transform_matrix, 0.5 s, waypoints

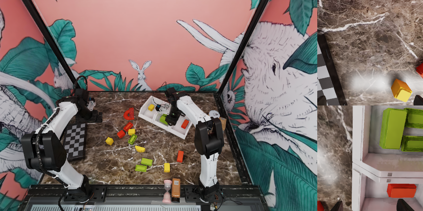R 378 -151 127, 9 6 -99, 89 -45 6, 55. L 358 324 152, 22 1 -98, 3 -100 0, 91. Camera -118 -61 887, 63 -1 -77, 0 -100 1
right matrix: 0.441 0.893 0.094 0.378 0.893 -0.447 0.058 -0.151 0.094 0.058 -0.994 0.127; gripper: 0.055
left matrix: 0.975 0.026 0.222 0.358 0.025 -1.000 0.009 0.324 0.222 -0.003 -0.975 0.152; gripper: 0.091

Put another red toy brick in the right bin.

right matrix: 0.210 0.958 0.198 0.205 0.943 -0.251 0.217 -0.208 0.258 0.141 -0.956 0.089; gripper: 0.087
left matrix: 0.975 0.025 0.222 0.358 0.024 -1.000 0.009 0.324 0.222 -0.003 -0.975 0.152
